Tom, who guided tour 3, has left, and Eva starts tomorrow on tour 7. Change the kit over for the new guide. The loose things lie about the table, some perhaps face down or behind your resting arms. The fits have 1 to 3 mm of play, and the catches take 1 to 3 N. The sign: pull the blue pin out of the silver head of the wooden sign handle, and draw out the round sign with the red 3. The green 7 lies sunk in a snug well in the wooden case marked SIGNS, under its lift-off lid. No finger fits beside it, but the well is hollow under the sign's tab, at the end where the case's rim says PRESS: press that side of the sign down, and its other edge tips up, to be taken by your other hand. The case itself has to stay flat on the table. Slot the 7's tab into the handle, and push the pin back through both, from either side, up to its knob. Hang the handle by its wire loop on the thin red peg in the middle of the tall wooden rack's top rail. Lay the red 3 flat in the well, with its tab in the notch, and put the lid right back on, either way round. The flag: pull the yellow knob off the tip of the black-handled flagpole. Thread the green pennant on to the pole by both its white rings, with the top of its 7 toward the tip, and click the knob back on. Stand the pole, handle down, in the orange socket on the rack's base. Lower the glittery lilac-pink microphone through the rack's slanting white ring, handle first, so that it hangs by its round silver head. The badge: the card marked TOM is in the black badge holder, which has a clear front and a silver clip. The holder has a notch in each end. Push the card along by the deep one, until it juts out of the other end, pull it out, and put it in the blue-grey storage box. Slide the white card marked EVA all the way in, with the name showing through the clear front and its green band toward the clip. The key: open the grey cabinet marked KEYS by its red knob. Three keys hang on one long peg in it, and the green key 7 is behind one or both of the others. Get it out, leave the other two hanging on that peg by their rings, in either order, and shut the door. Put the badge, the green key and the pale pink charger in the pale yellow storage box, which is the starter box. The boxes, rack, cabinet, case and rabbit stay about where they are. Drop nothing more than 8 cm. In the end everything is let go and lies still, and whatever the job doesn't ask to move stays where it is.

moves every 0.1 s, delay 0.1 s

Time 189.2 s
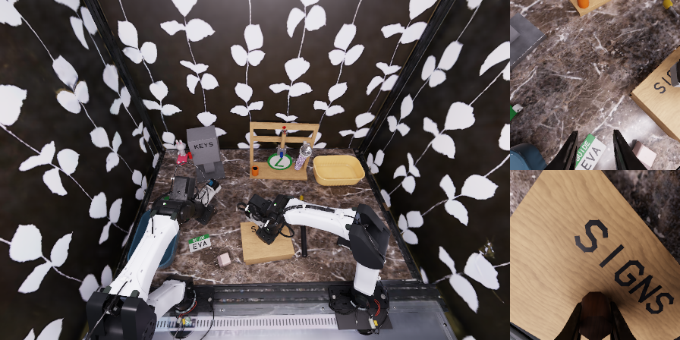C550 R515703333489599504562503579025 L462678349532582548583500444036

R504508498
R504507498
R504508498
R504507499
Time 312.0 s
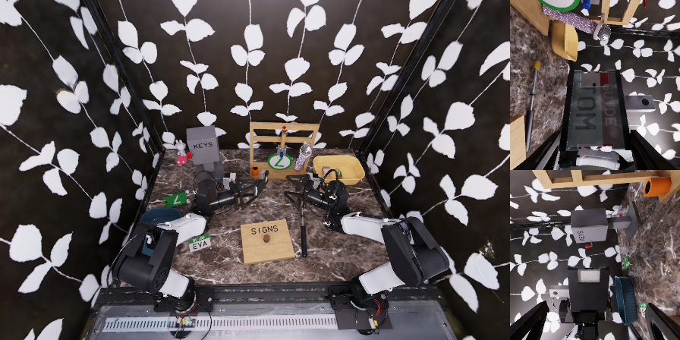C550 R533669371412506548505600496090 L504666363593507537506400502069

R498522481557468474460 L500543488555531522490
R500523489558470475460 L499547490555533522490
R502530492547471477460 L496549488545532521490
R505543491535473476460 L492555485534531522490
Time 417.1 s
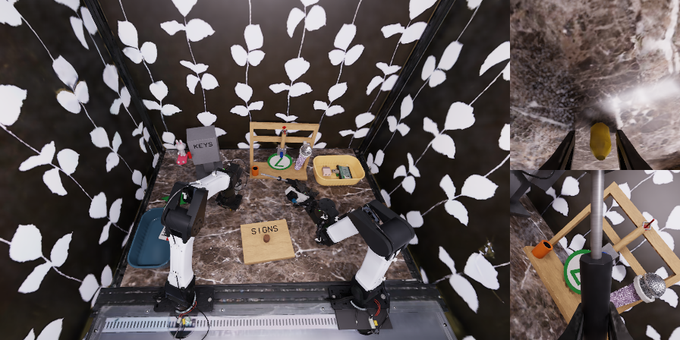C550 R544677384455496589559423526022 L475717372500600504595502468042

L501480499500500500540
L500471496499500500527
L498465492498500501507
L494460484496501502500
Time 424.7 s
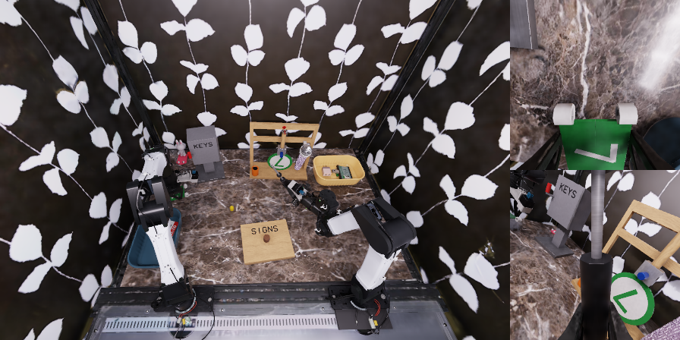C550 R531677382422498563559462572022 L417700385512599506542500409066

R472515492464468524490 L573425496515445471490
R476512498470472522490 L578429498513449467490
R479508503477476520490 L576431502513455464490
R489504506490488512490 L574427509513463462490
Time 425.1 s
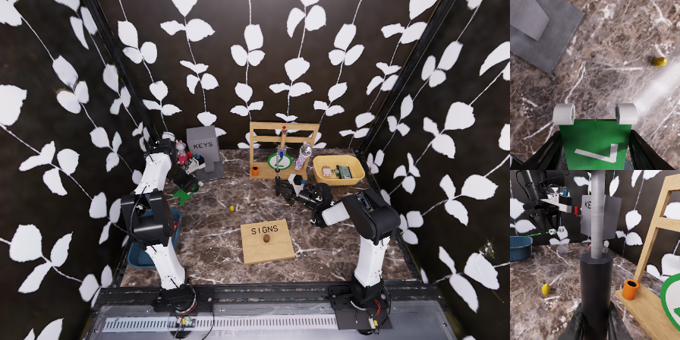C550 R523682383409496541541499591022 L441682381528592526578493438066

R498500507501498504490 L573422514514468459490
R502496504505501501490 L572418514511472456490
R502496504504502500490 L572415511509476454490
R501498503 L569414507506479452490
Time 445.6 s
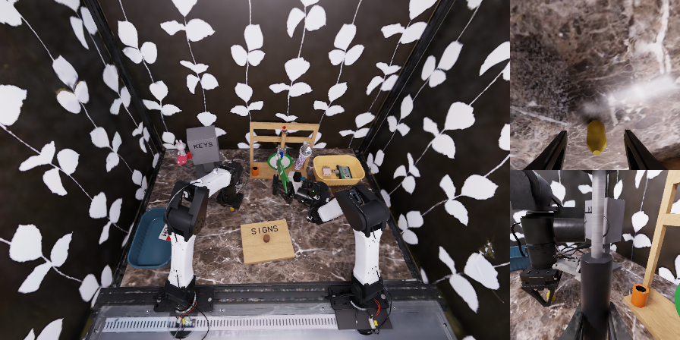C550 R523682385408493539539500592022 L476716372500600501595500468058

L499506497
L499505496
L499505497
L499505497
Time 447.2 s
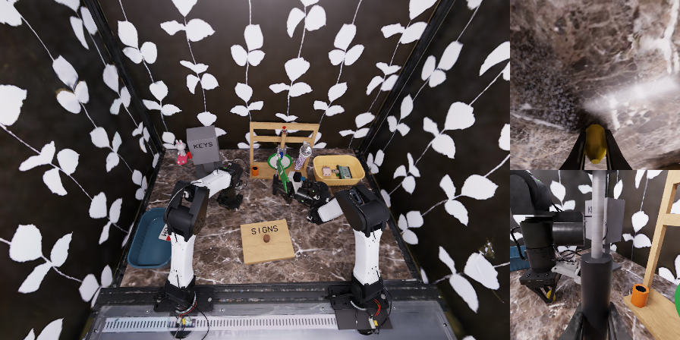C550 R523682385408493539539500592022 L475718371500600500595500468019

L500499500500500500490
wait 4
R513503503514512486490 L500487499
R525505505527524472490 L500475499
R540502510530537465490 L499461495499501500490
R550494517529544464490 L499450494499502499490
R551492515525544466490 L502433488499506495490
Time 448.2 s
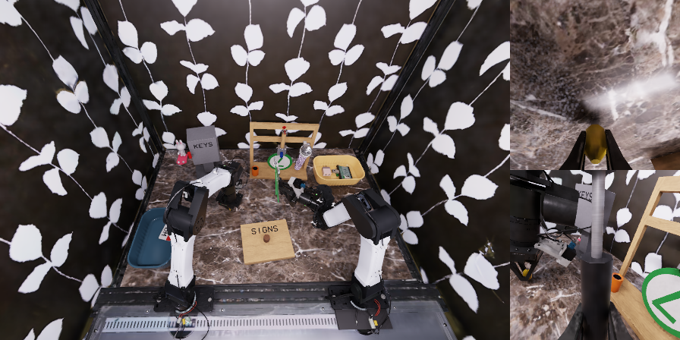C550 R532683385421502561557467575022 L475712370500600498595500468019

R549494509522542468490 L505422481498510492490
R547494503521539468490 L511413478499516486490
R546492500520537469490 L516409477501521481490
R539492495519531473490 L523408480505527475490
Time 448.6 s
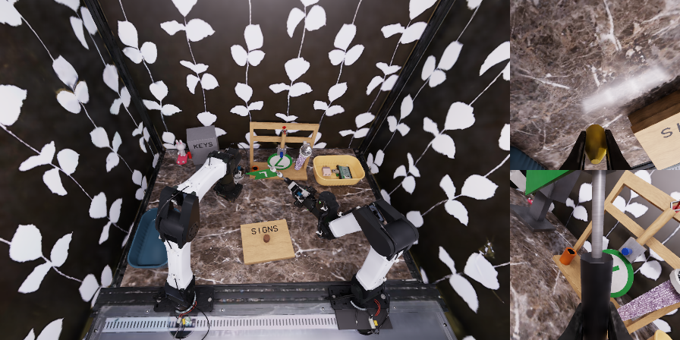C550 R544683385449508586563436543022 L478687368511599501589491456019

R531489492518526477490 L530409483509532471490
R514486493513513490490 L537407487517536467490
R499483495509502501490 L543405491523538464490
R496483499506498505490 L543408495531538464490
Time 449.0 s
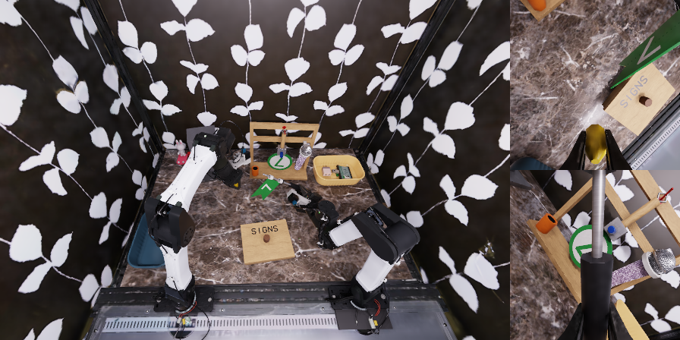C550 R549684382464506593556422527022 L487660368540591508567477429019

R496486499505498505490 L541410500537537464490
R497489499504499504490 L533435493533533470490
R497489499504499504490 L528453489529529474490
R497490499503499504490 L525471498526521480490
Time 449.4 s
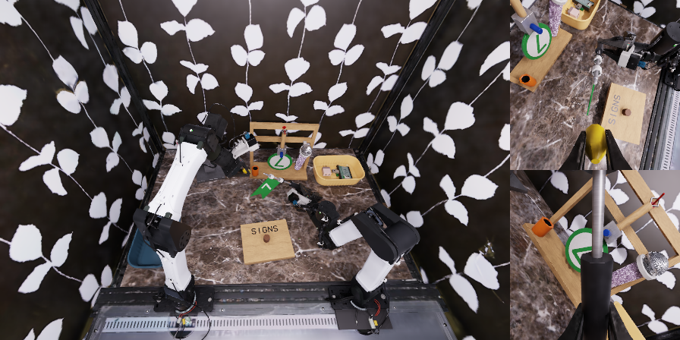C550 R549682382464504593557422525022 L496642366567573514535486408019

R497491499503499504490 L525480511525513484490
R497493499502499503490 L525488519521506488490
R498494500502499502490 L524494519516502491490
R499497500 L524497511510502494490
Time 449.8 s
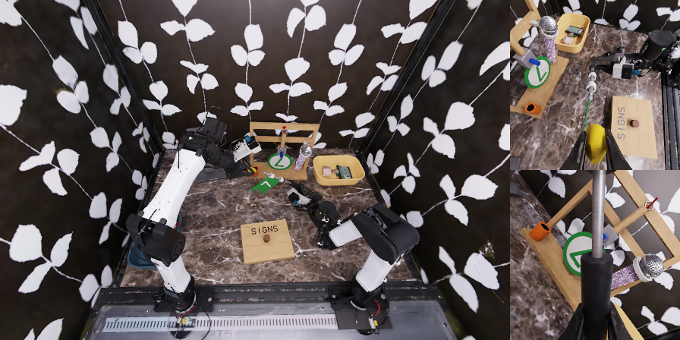C550 R549681382464502593559423524022 L501644369574565518527496404019

L524499505507502495490
L516496501505501496490
L509497499502501498490
L503492500503500498490
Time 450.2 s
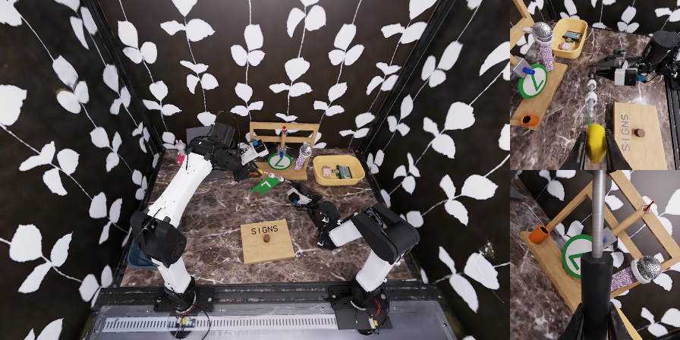C550 R548680382463500593559423524022 L506647369575564517525496403019

L503490501503500498490
L503490501503500498490
L503490501503500498490
L503490501504500498490
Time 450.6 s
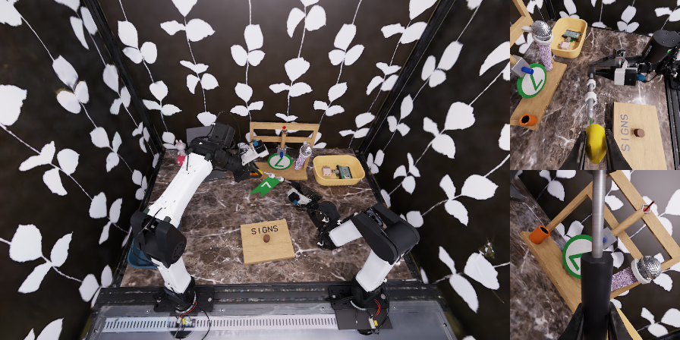C550 R548680382463500593559423524022 L506647369575564517525496403019

L503490501503500498490
L503490501503500498490
L502490501503500498490
L502491501503500498490
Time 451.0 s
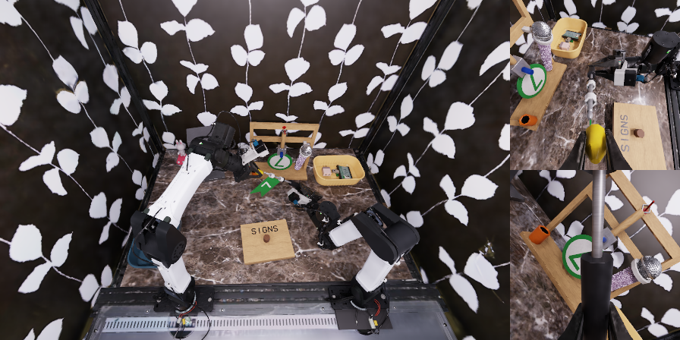C550 R548680382463500593559423524022 L507646369575563517525497403019

L501493501503500498490
L501495500
L500497499
hold
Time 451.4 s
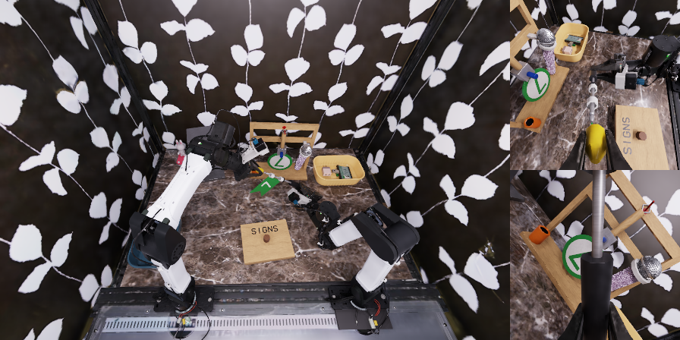C550 R548680382463500593559423524022 L507644369576562519525500403019

L500503499
L500504499
L500504499
L500504499
L500504499
L500504499
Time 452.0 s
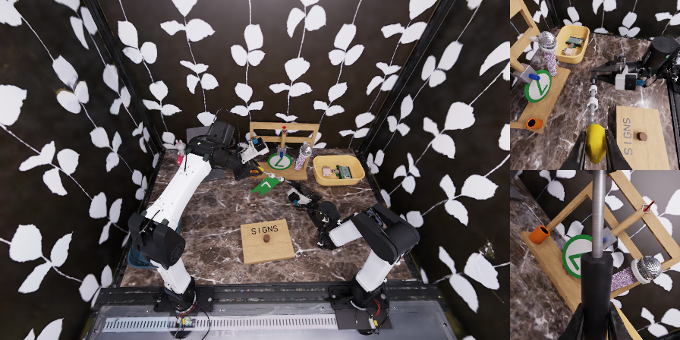C550 R548680382463500593559423524022 L507644369576562520525500403019

L500502500
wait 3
L502502501
L503504503
L504506504
L505508506
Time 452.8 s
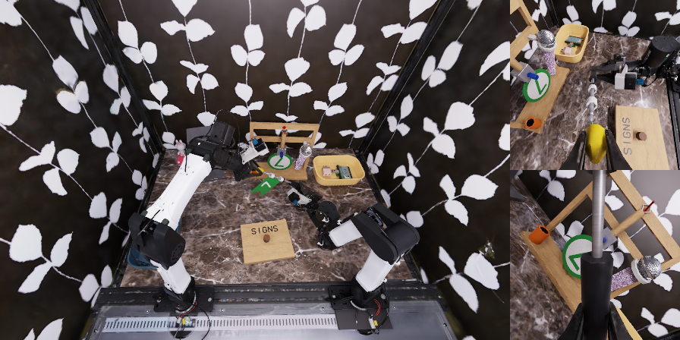C550 R548680382463501593559423524022 L507644369576561519525500403019

L505508505
L504508505
L503508504
L502508504
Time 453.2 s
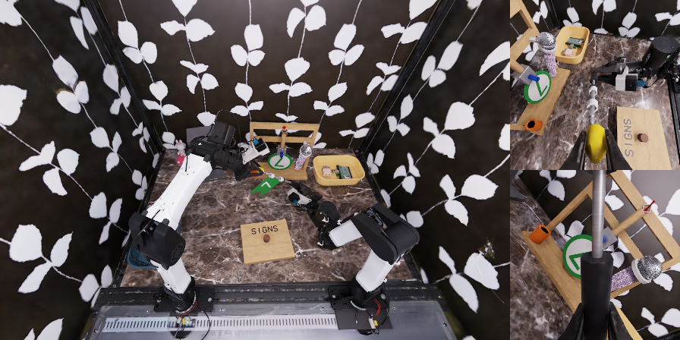C550 R548680382463501593559423524022 L507644369577561520525500403019

L502508504
L502508504
L502507503
L502505502
L501502501
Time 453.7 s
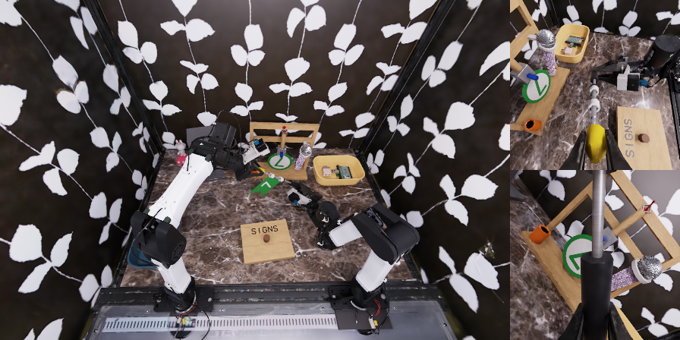C550 R548680382463501593559423524022 L508646370576562519525499403019

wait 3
L499500501
L498500503
L498500503
L498500502
L499498501
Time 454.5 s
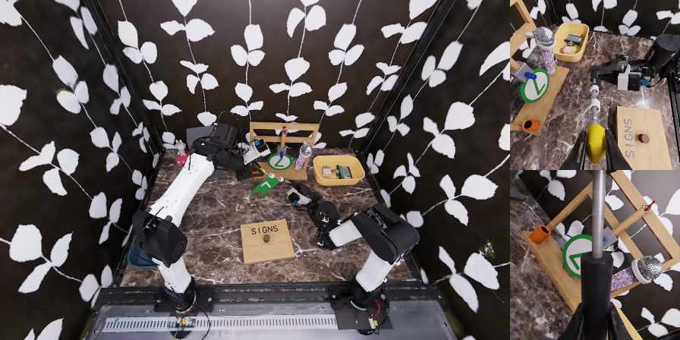C550 R548680382463501593559423524022 L508647371576562518525498403019

L499497500
L499497501
L498497501
L499497500
L499497500
L500497500
L500497500
L500497500
L500497500
L500497500
hold
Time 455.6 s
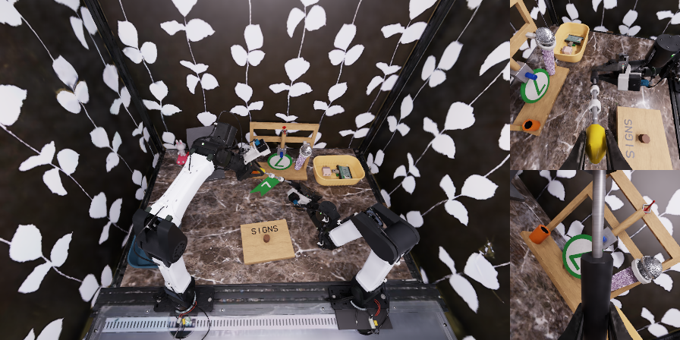C550 R548680382463501593559423524022 L508647371576562519525499403019

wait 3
L499502499
hold
L498502500
L498504500
L498504500
L498504501
L498504501
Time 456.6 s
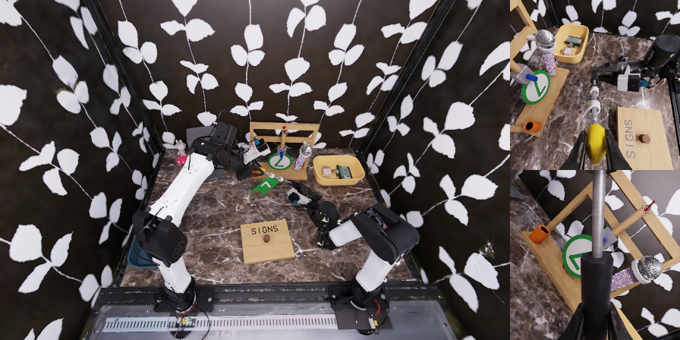C550 R548680382463501593559423524022 L508646371577561519524499403019

L498504500
L498504500
L498504500
L498504500
L499503500
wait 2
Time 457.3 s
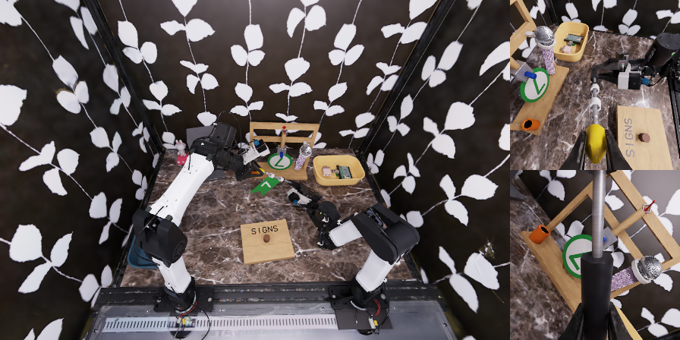C550 R548680382463501593559423524022 L508648371576562518524498403019

L500498500
L500498500
L500498501
L500498500
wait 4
L500497500
L500495500
L500495500
L500495500
L500495500
L500495500
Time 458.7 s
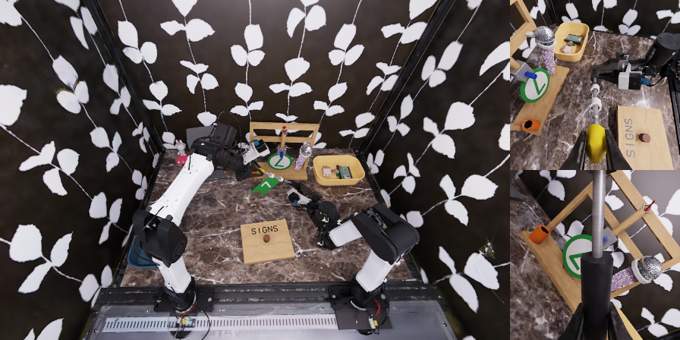C550 R548680382463501593559423524022 L508647371577562518524499403019

L500496500
hold
hold
L500503500
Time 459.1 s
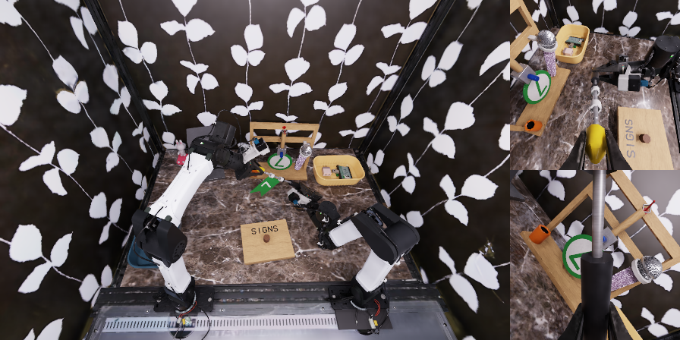C550 R548680382463501593559423524022 L508646371577561519524499403019

L500502500
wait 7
L502503501
L504505502
L506508502
L507510503
L508512504
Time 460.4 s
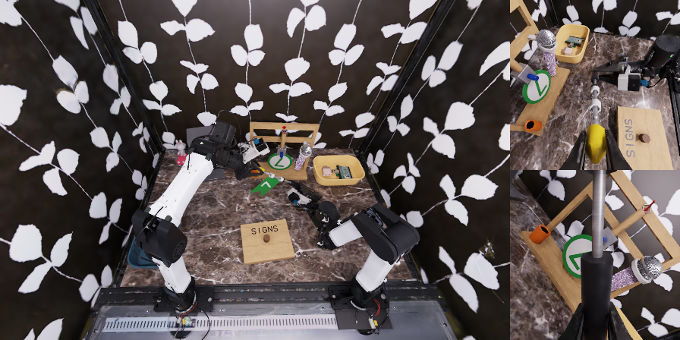C550 R548680382463501593559423524022 L508646371577561519524500403019

L509513504
L508511503
L506509503
L504508502
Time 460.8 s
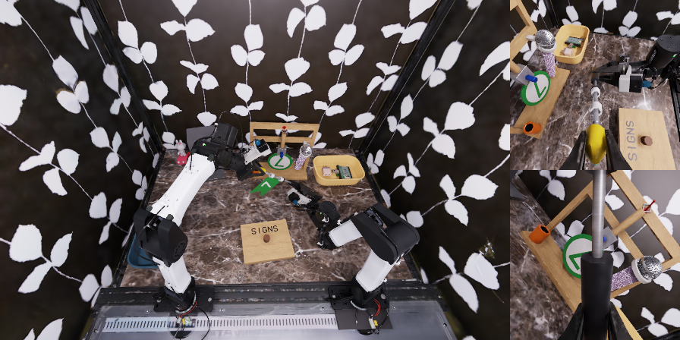C550 R548680382463501593559423524022 L509647371577561519524500403019

L504508502
L504508502
L504508502
L503508501
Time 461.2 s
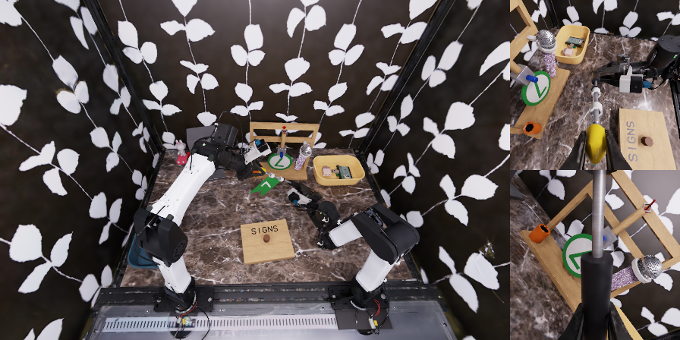C550 R549681382464501593559423524022 L509648372577561519525500403019

L503507500
R498497499 L502505499
R498496499 L502503498
R498496499 L502503498
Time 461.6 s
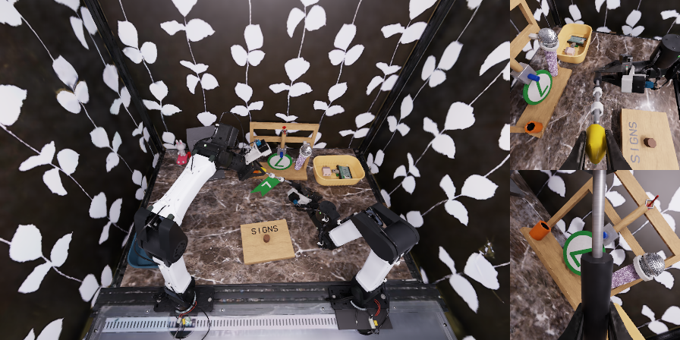C550 R549681382464502593559423525022 L509648373576561521526500403019

R498496499 L502503498
R498495499 L502503498
R498495499 L501502497
R498495499 L501502497
R498495499 L501502497
R498495499 L498499498
R498495499 L494495499
R498495499 L494495499
R498495499 L494496498
R498496499 L495496498
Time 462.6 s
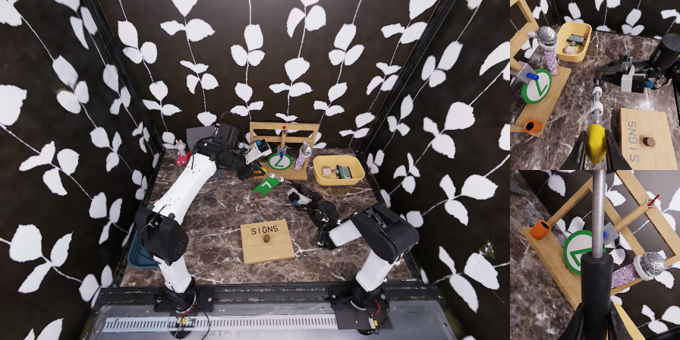C550 R549682382464503593559423525022 L509649373576562520526499403019

R498496499 L495495499
R498496499 L495495499
R498496499 L495495499
R499496499 L495496500
